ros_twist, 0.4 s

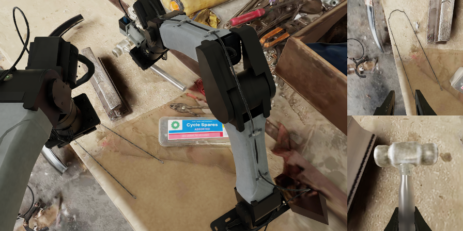R 526 -181 48, 48 18 -86, 32 -95 -2, 20. L 327 56 176, 29 1 -96, 3 -100 -1, 29. Camera 22 -8 681, 40 -23 -89, -50 -87 0

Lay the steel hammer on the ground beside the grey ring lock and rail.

right_twist: {linear: {x: 0.032, y: 0.007, z: -0.010}, angular: {x: -0.01, y: 0.02, z: -0.07}}
right_gripper: {position: 0.000}
left_twist: {linear: {x: 0.000, y: 0.000, z: 0.000}, angular: {x: 0.00, y: 0.00, z: 0.00}}
left_gripper: {position: 0.030}
